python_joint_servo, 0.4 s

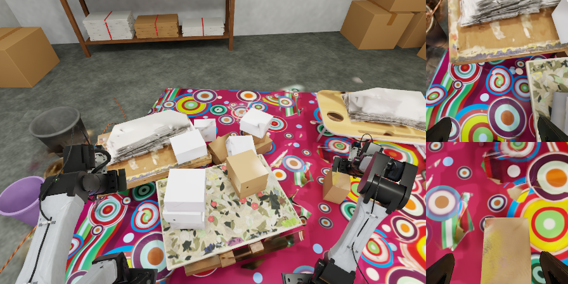R joints -33 133 87 -8 -10 -13, 482 -582 203, 58 -16 -80, -28 -96 -1, 91. L joints 13 55 57 -58 0 0, 243 364 424, 55 13 -82, 22 -98 0, 92. Camera -128 1 1026, 68 3 -73, 3 -100 -2
right.servo_j([-0.570, 2.316, 1.510, -0.138, -0.177, -0.220])
right.gripper.move(0.091)
left.servo_j([0.220, 0.966, 1.001, -1.007, -0.001, -0.004])
left.gripper.move(0.092)

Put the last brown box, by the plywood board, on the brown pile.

right.servo_j([-0.589, 2.400, 1.500, -0.089, -0.162, -0.234])
right.gripper.move(0.092)
